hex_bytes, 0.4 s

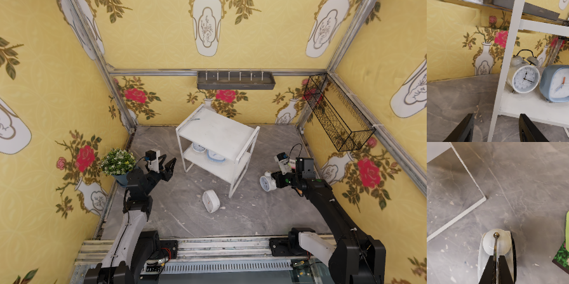R 302 763 423, -37 73 58, 91 16 39, 3. L -189 651 441, 43 7 90, 90 -14 -42, 50. Camera 894, 1 77 64, 100 -1 0

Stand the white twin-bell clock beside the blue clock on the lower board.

A8489B97E92F78D6D0FFF800800800800800800742
